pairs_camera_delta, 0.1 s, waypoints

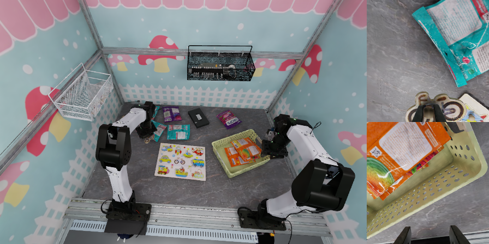R 422 173 760, -1 65 76, 97 18 -14, 43. L -214 89 894, -13 57 81, 84 -37 40, 11. Camera 833, 1 -64 -77

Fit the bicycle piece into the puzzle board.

R: position x=+0 y=+1 z=+1 rotation rx=+0.4 ry=-0.4 rz=-0.3 grip=+1 | L: position x=+70 y=+17 z=-26 rotation rx=+3.9 ry=+14.7 rz=+13.3 grip=-5
